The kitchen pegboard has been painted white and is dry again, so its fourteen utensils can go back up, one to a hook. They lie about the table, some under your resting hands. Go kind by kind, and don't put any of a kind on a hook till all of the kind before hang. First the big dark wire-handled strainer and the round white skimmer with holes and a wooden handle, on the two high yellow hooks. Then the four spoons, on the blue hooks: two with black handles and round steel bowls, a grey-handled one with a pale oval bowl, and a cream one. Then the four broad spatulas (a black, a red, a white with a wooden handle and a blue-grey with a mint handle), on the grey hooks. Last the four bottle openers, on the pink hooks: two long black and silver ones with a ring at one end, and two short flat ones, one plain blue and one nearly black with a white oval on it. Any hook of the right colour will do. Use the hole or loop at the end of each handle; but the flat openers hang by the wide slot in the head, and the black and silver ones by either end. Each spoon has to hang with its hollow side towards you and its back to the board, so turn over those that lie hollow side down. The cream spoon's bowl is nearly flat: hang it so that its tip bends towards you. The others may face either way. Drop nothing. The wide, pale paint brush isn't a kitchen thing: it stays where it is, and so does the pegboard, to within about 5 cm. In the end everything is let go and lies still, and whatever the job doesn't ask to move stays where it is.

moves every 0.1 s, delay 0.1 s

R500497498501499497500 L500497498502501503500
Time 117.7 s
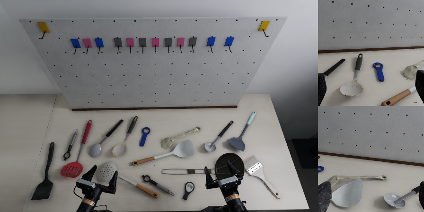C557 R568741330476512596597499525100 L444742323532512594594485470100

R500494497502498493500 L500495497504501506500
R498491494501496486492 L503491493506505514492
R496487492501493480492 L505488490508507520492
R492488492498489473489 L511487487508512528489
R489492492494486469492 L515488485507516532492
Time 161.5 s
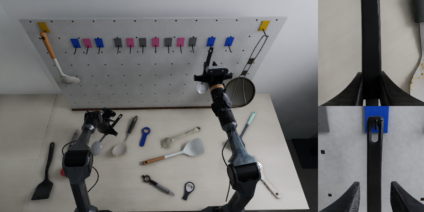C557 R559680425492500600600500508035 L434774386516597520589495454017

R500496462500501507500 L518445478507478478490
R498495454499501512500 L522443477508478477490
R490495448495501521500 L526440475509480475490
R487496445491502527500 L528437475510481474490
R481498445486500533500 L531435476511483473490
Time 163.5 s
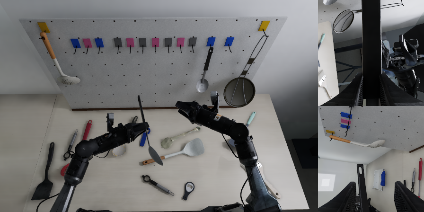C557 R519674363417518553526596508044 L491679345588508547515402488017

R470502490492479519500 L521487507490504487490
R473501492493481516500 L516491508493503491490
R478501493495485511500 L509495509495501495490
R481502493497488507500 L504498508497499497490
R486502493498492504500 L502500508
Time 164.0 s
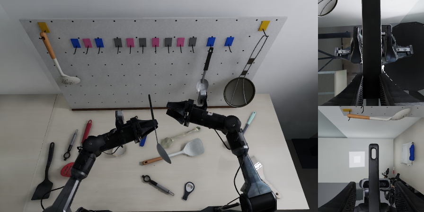C557 R508675362405502532502600500044 L499674345591499541500400498017

R491502493499494502500 L501501508
R494502494500495501500 L501501508
R495502494500496501500 L501501508
R495502495500496501500 L501501507
R495503495499496501500 L500500504
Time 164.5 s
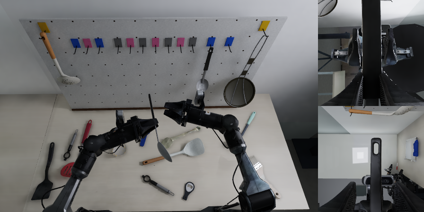C557 R507675361405500530500600500044 L499675346591499542499400500017

R496503496499497500500
R497503497
R499502499
R500501499
hold
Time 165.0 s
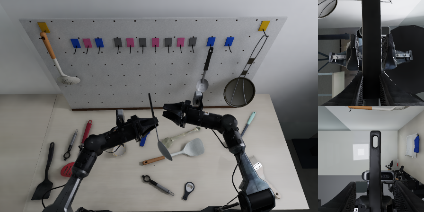C557 R506675360404500527500600500044 L499675347591499542499400499017

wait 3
R496499501
R493499502
R484499505
R478497507
R476496510501502501500
R476496511501503501500
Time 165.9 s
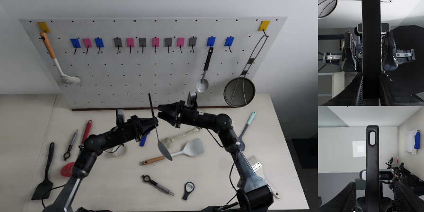C557 R500676360403500524500600499044 L499675347591499542499400499017

R482496510501503501500
R487495508501503500500
R494495506501503500460
R498495505501503500460
R501496504501502500471
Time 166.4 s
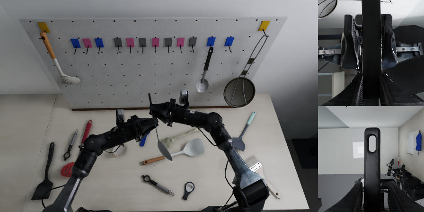C557 R493676362403500525500600499017 L499675347591499542499400500017

R501497504501502500484
R501497504501502500484
R501497504501502500484
R501497504
R501498504
R501499504
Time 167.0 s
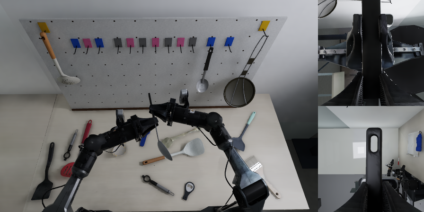C557 R493675362403500525500600499017 L499674347591499542499400499017

R501499503
R501499503
R501499503
R501499503
R501499502
hold
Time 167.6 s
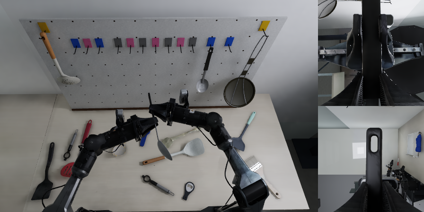C557 R493675362403500526500600500017 L499674347590498543499400499017

L501501500500501500524
L501501500500501500524
L501501500500501500518
R499500494
R499499493500497500490
R499499493500497500490
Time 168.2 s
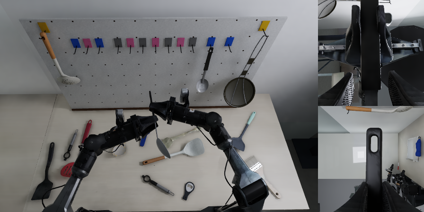C557 R493676364404500529500600500017 L499674347590498543499400499039

R499499494
R499499495
R500499497
R504499497 L496500498
R507499497500501500490 L493500497
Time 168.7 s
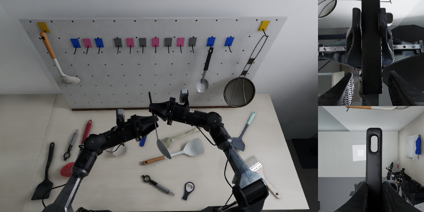C557 R493676363404500528500600499017 L499675347591498542499400499039

R514500497502504498490 L485501494501499502500
R520500497504507496490 L477502491502498503500
R528501498507513492490 L469507490505496508500
R533502500510517488490 L465513492507495513500
R538503506512522486490 L466526501508494521500
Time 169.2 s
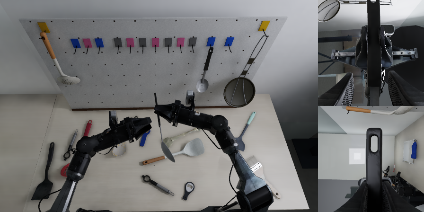C557 R501675361407504536507600506017 L490676345589503545505400495039

R540503510514525485490 L467536509508493526500
R542503514515526485490 L470549520506494531500
R544503517516527486490 L472557528505495533500
R546502519517526486490 L474565537501497534505
R548501520517526486490 L475570543498499533505
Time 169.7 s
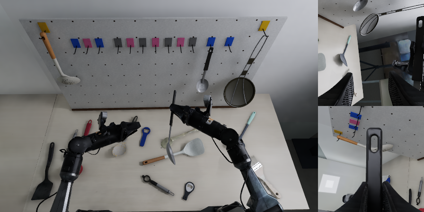C557 R518675365425511565531593520016 L478695352579534550544411491041

R550500521518526486490 L476573546496501532500
R553498523519526486490 L477573546495503531500
R555497525519526485490 L479573547494505531500
R555496526520525485490 L480572546494507530500
R555495526520525483490 L482573545495509530500
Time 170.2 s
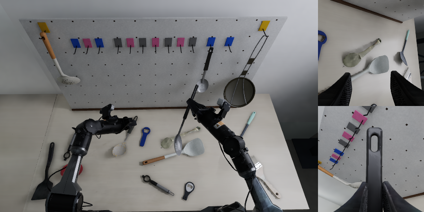C557 R537675373451506587556578526017 L469726372559569541577437496043

R555495527520524482490 L484573544496511529500
R554494527520524480490 L486572544497514530500
R552493528519523479490 L487571544498515530500
R549495531518523477490 L488569541499517531505
R547499533516523476490 L489567539500518530505
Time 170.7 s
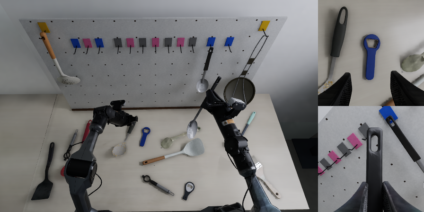C557 R556673383476493597578559523017 L464755389536589527593467485045

R544500534515522474490 L492557532501516526500
R542499534515521474490 L494548527502514522500
R538497535515519474490 L496533519502509516500
R534495536516517473490 L497521514502506510500
R526492537515513475490 L498508508501503506500
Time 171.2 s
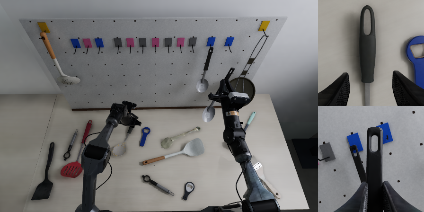C557 R573675399500478598597524506017 L462780399511598519594496466048

R520489537515510477490 L499500505502501503500
R513489535512506483490 L500496503
R508490532510504487490 L501496503
R503491524507502492490 L501496503
R500492518506501495490 L500496503
